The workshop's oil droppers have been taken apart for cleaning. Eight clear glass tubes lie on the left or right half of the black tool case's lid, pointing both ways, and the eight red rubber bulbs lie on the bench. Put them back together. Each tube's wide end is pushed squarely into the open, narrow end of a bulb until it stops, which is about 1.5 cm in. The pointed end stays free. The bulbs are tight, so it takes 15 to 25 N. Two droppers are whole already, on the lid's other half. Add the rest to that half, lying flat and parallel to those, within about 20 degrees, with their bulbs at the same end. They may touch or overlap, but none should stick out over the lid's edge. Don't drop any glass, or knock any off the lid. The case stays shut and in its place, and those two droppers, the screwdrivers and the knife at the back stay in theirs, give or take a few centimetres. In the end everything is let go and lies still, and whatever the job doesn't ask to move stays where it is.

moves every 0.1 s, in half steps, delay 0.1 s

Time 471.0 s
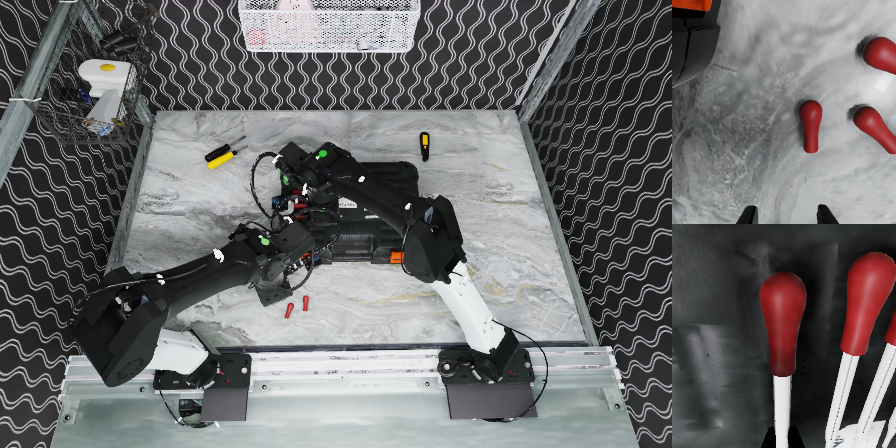C562 R500714371505598517500483599005 L469721328491599514542517411028

R495504513504500505496
R494506516504500505496
R496506520504500505496
R495508522504502505496
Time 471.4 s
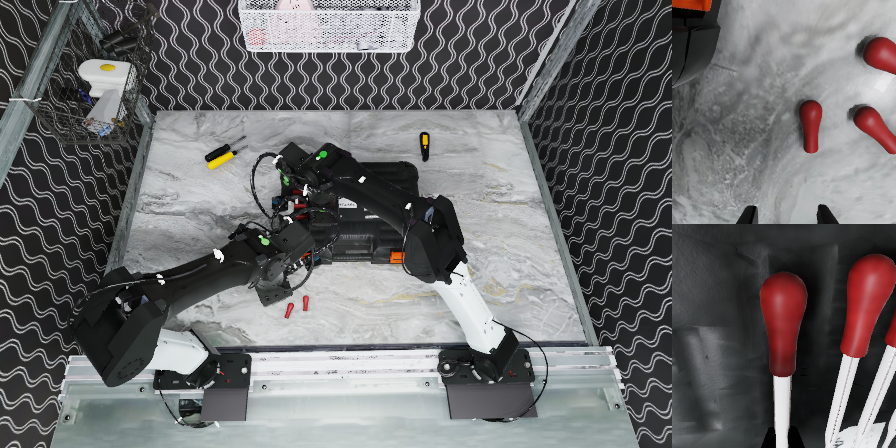C562 R500714371505598517500483599005 L469721328491599514542517411028

R497506521504502505496
R497508517
R499508512
R501508511
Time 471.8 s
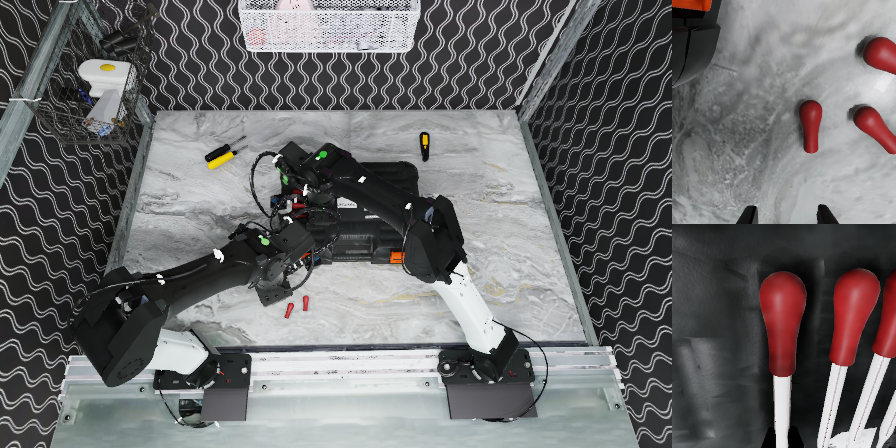C562 R499714372503598519500481598005 L469721328491599514542517411028

R502508510
R502508510
R502508508
R503506505
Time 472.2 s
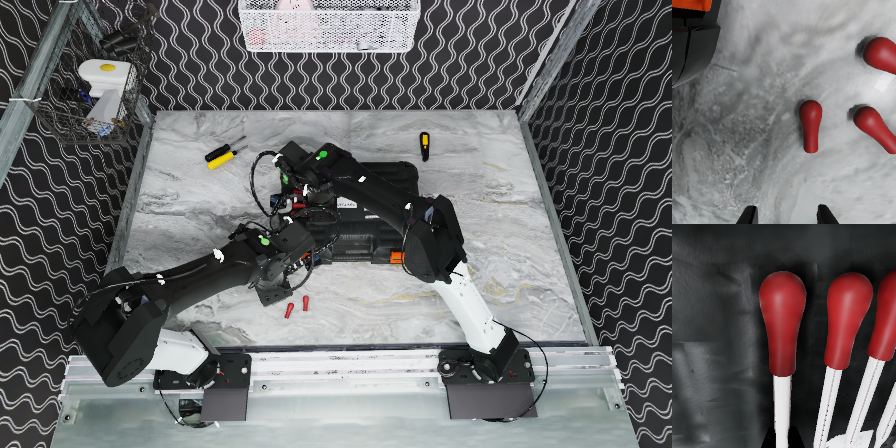C562 R498715373502598519500481598005 L469721328491599514542517411028

R503504505
R502504504
R502504504
R502504504
R502504504
R501504502
R503504501
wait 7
R502500499499500498514 L510500502
R502498499499500498509 L521502501
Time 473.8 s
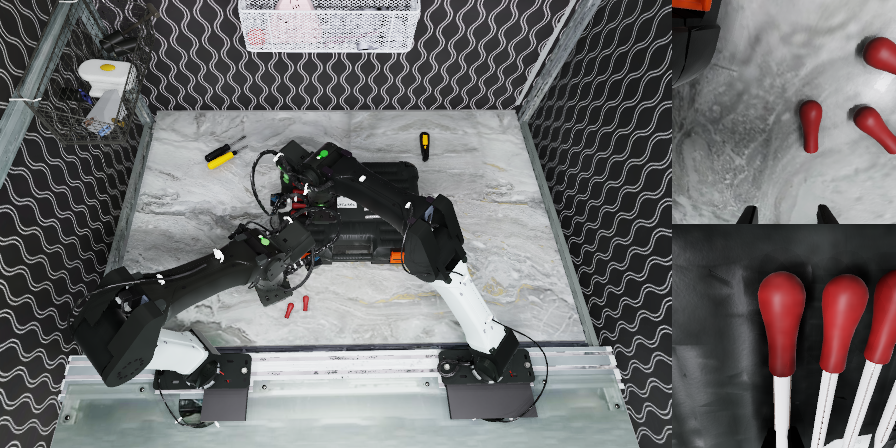C562 R498715373502598519500481598006 L470721328491599514542517411028

R502494499499500498507 L531506501
R500490496 L538510500
R501476493499500503500 L535510499
R502462490500498504500 L530506503
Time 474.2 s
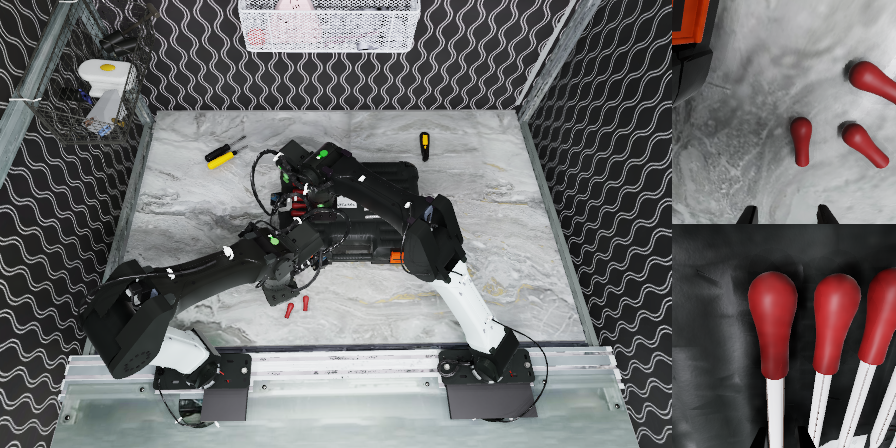C562 R498715374502598520500480598014 L474722328491599513542516410028

R516436488 L519504502
R529410486499500507500 L512504503
R558410493494502507506 L507504501
R576408502493502510506 L505504502
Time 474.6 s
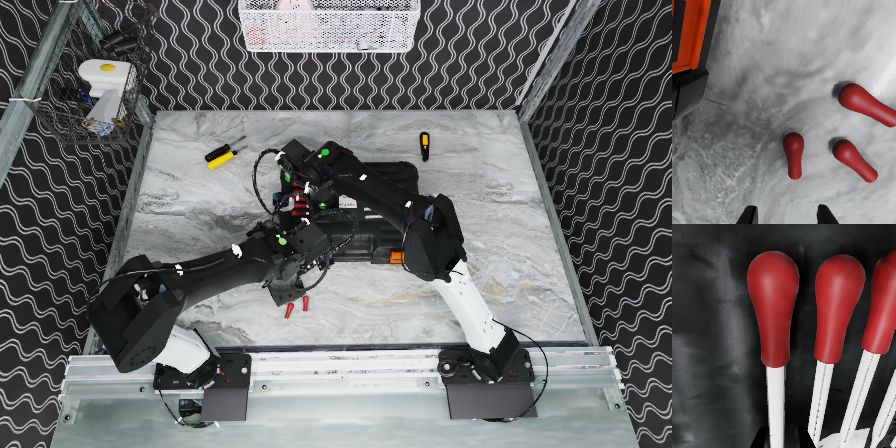C562 R501715374504598518501481598015 L476722329491599514542516411028

R581416504493500512500 L505504502
R580434502489498510500 L505504502
R575452500486496509500 L504504500
R566460495486494509500
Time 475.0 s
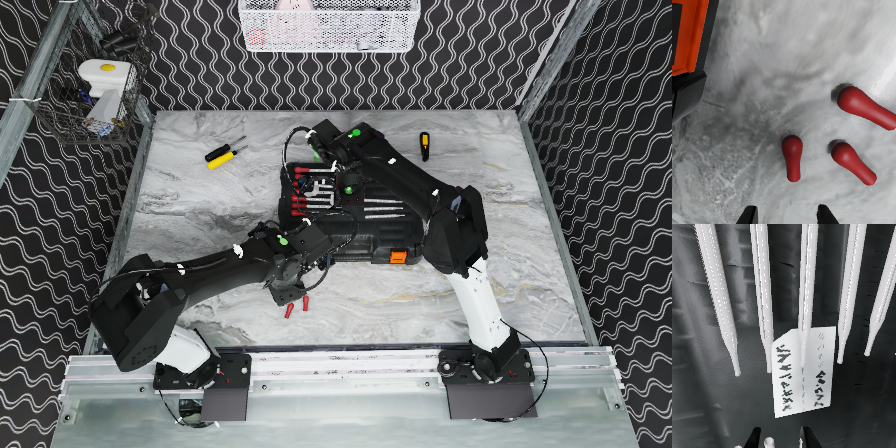C562 R516709379504599514506485599020 L477722329491599514542516411028

R561462493485494509500
R555456494487494510500
R545450492490494511500
R526450485494494511500
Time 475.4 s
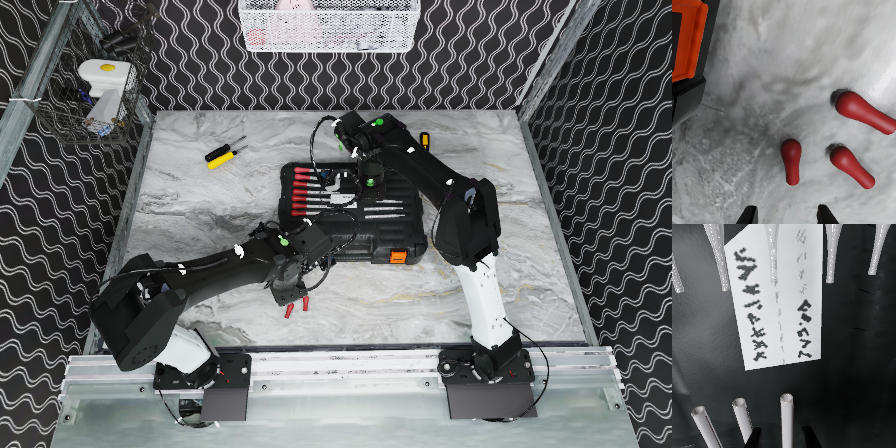C562 R527711383505600506508493599020 L477722329492599514542516411028

R519450480494492511500
R517450481496494511500
R516448482496494511500
R514450482498494510500
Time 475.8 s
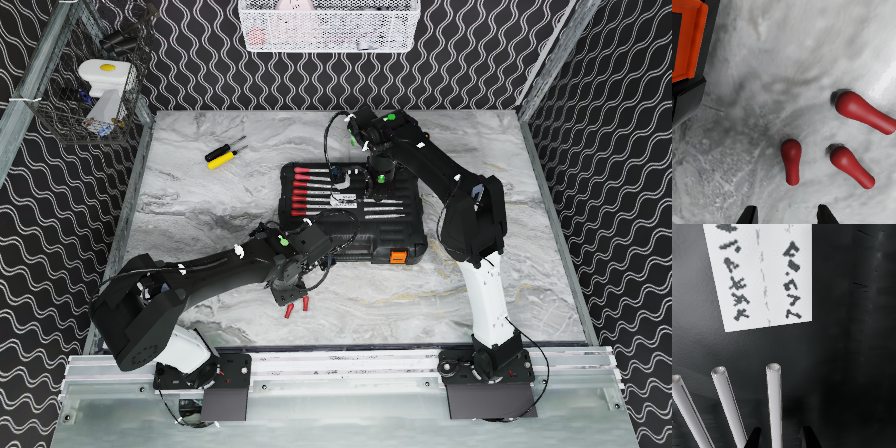C562 R532712384504600503507497600020 L477722329492599514542516411028

R514450482498496510500
R511450481498496510500
R508448483498496510500
R509448482498496510500
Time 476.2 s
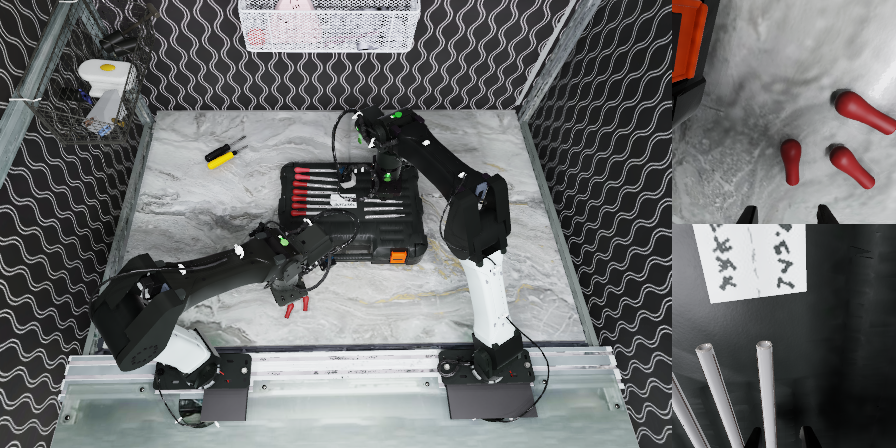C562 R536712385504600501507498600020 L477722329492599514542516411028

R505448482500496509500
R500448480500496509500
R495448480500496509500
R492448479500496509500
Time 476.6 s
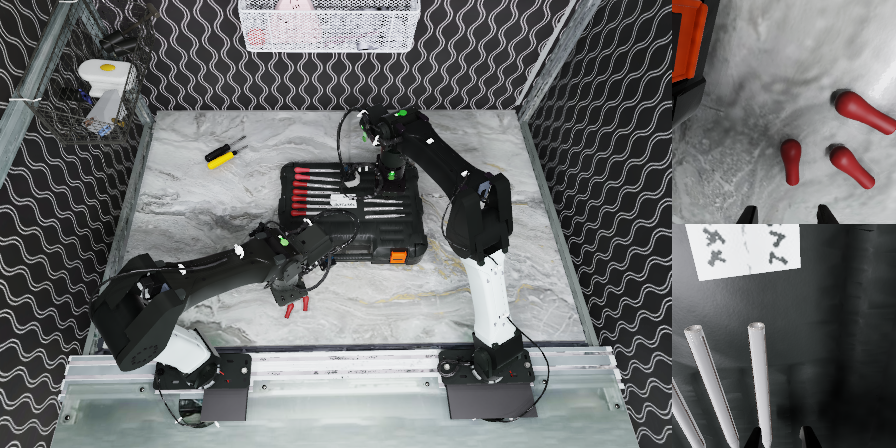C562 R538712385504600500508499600020 L477722329492599514542516411028

R491448480501496511500
R492448482502496510500
R491450486502496510500
R493462490503498507500
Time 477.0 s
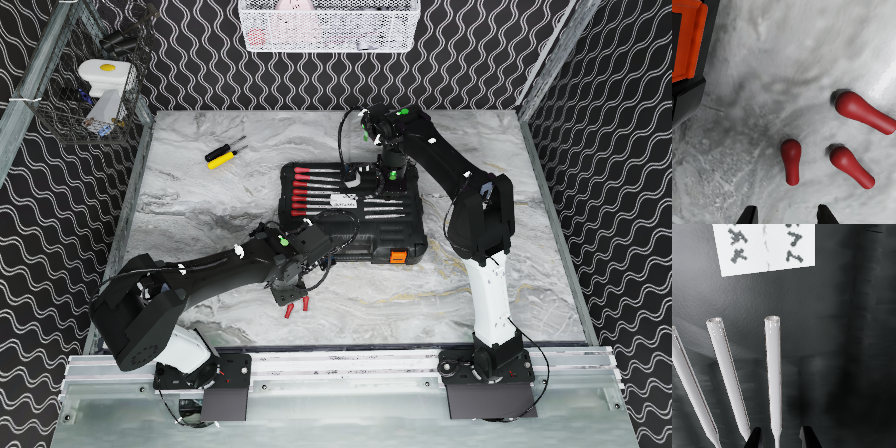C562 R538709383503600500507500600020 L477722329492599514542516411028

R496482495
hold
R500508500
R501510502
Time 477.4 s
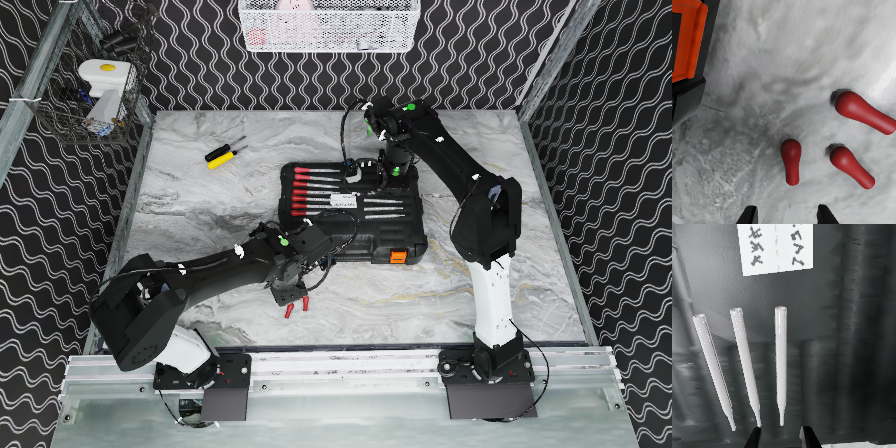C562 R537705383500600501506499600020 L477722329491599514542516411028

R501508502
R501508502
R501508502
R501508502
R501508502
R498508501
R498508501
R501514502498500496500 L497506504500502500500
R504520503 L495512504
R504528503496498495500 L496522506500506500500
R504536505493498494500 L500528509502508499500
R503536505494498496500 L501526513504508498500
R502532504 L504522514503506496500
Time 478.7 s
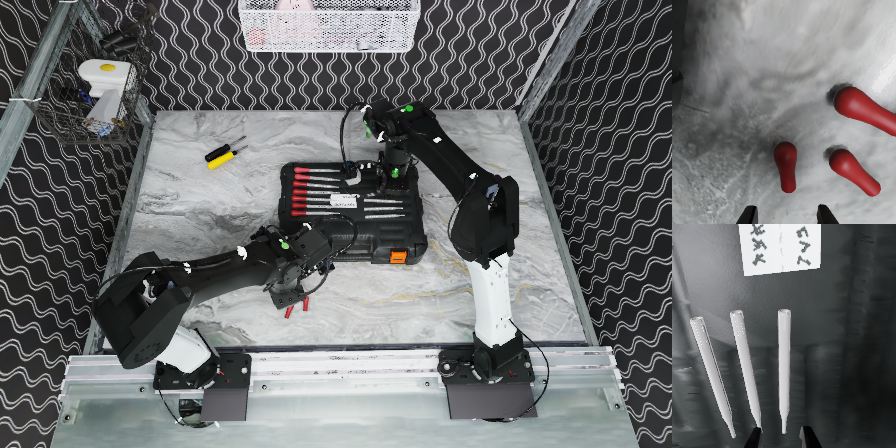C562 R537707382501600499506501600020 L476726328490599513540516410028

R500528504 L507520514505504496500
R500528504 L507524514
R500520504 L505518511
R498516505 L505514511
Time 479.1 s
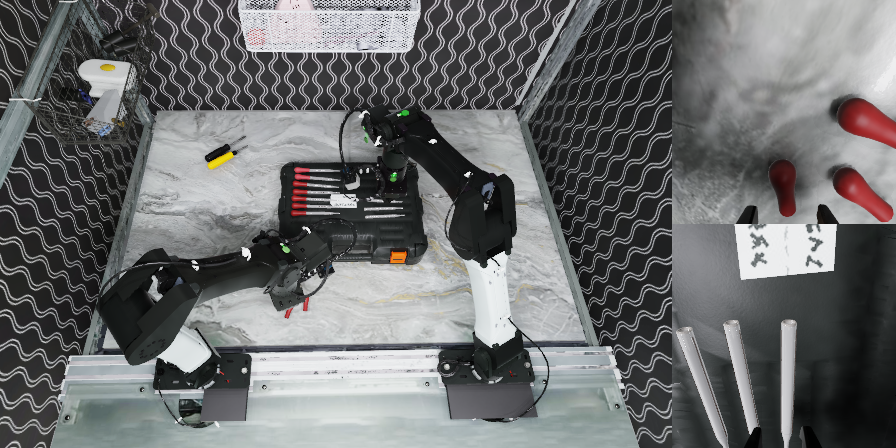C562 R537711382502600497505503600020 L476730328490599513539516409028

R500516504 L508510512
R500518504 L505514511
R501520502 L504518509
R500514504 L503512507
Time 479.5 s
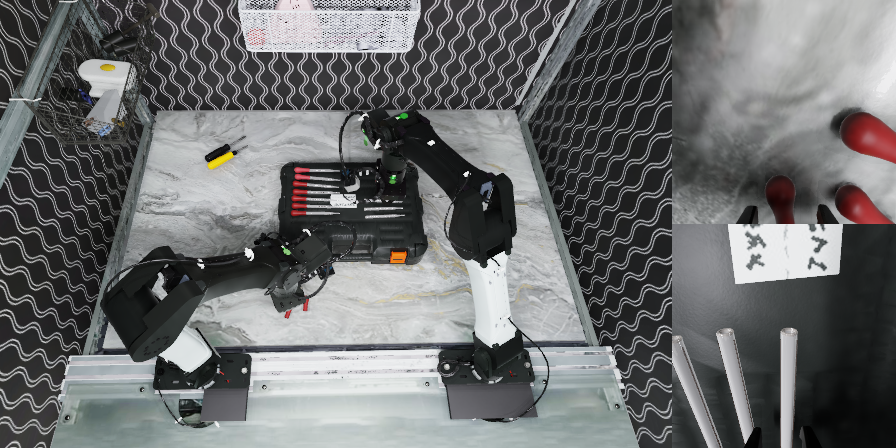C562 R537714382502600497505503600020 L476733328491599514539516409028

R500514504 L504512509
R500514504 L505512511
R500512504 L504510509
R502510504 L503504507
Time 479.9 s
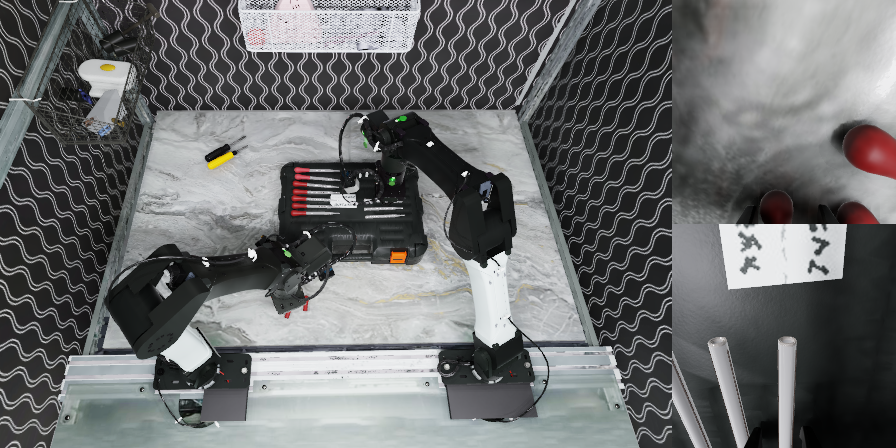C562 R537715382502600497505502600020 L476735328491599514539516409028

R500506504 L501504506
R500506504 L501504506
R500506504 L501504506
R500506504 L501504506
R500506504 L501504506
R500506504 L501504506
R501506502 L501504506
R501506502 L501504506
R502506499 L501504506
R502506499 L500504504
R502506499 L501504506
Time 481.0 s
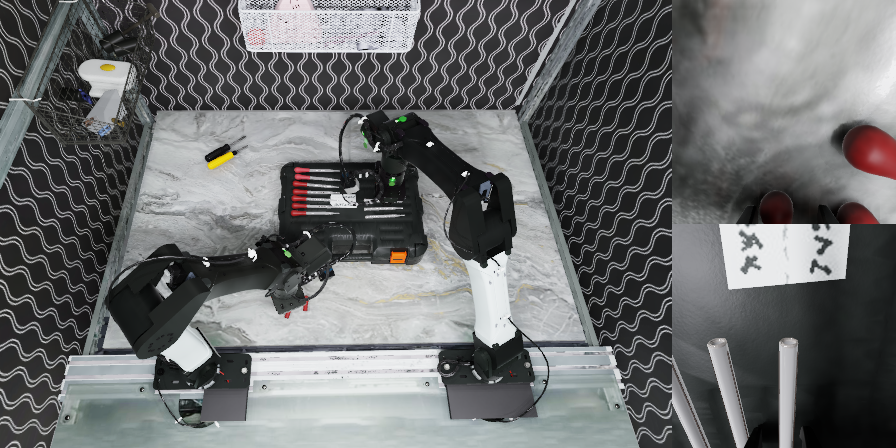C562 R537716382502600497505502600020 L476735328491599514538516409028

R502504499499500498493 L501502506500500500492
R502500499499500498493 L500500509500500500492
R502500499499500498491 L500500509502500499486
R501500497499500498495 L500502509502500499490
R500500496 L502500508502500499495
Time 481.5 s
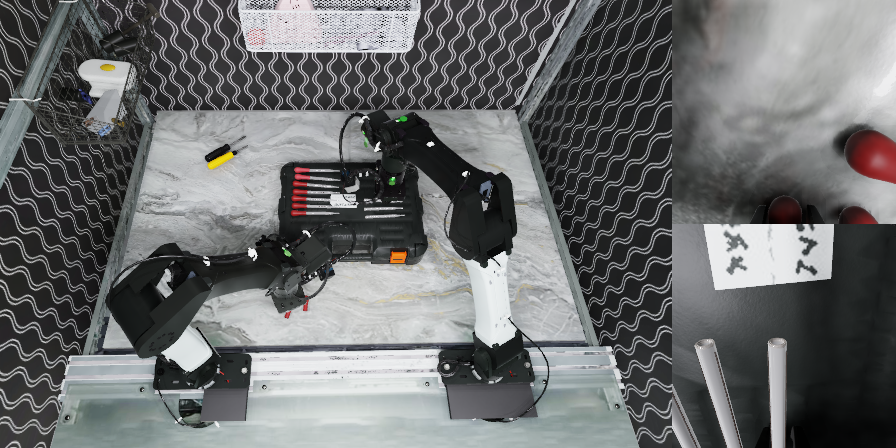C562 R537716383501600499505501600009 L476735329492599514539516409014

R501500493 L501500506
R501500493497500499493 L500500504502500499489
R501500493497500499493 L500500504502500499489
R499500494497500499495 L500500504500500500491
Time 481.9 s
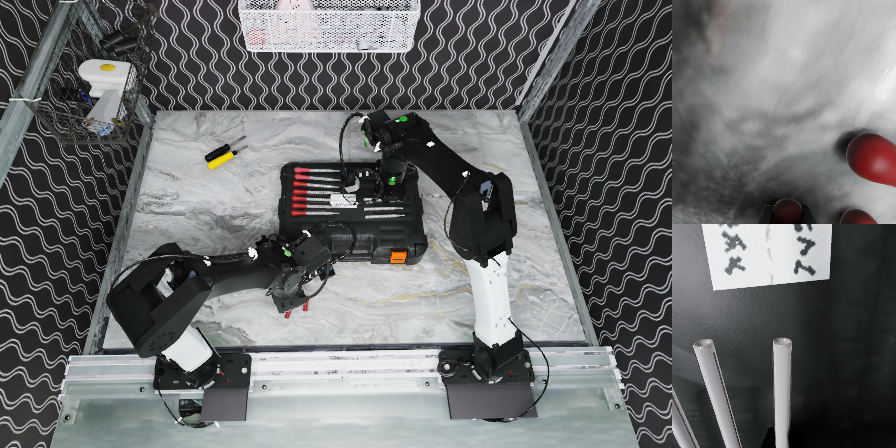C562 R537716384501600499505501600006 L476735329492599514538516409010

R499500494 L497500504501500502491
R502500495 L497500504501500502491
R502486495 L499480498
R502472495 L499460494
R502452495498504501496 L500434496503494496491
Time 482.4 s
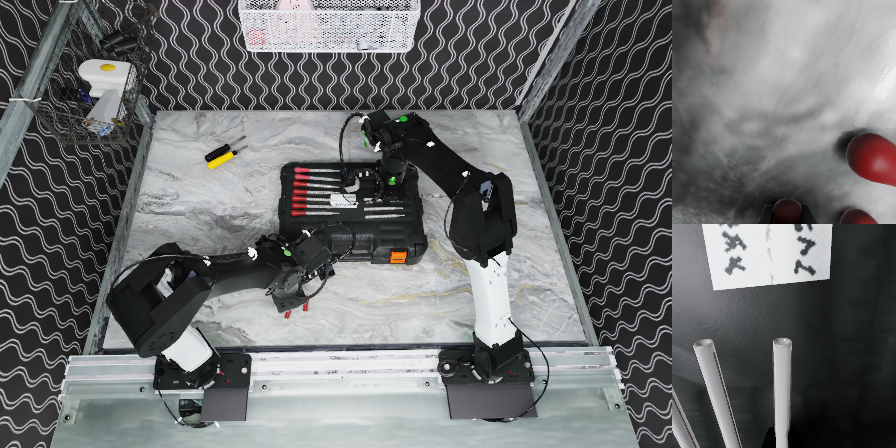C562 R537716383501600499505501600005 L476735329492599513538515409010

R501434497499506503496 L504410498503492492491
R494432492500518509496 L507394506502482481491
R489440481496526515496 L507392506497474475491
R489458476494526516496 L502414499494476478491
